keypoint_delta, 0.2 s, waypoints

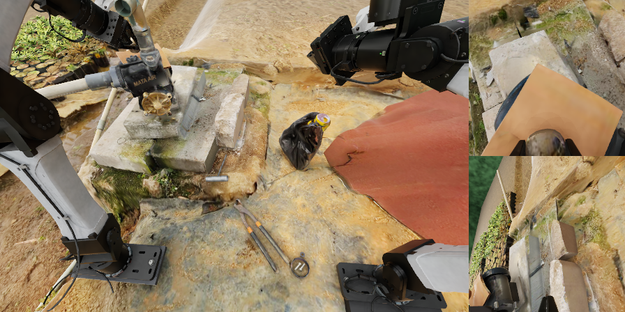R 163 208 451, -32 39 86, 59 80 -14, 0. L -281 210 564, 30 75 59, 85 7 -52, 33. Camera 537, -4 77 63, 100 5 0

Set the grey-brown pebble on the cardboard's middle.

R500500500 L502508504493501505500501499
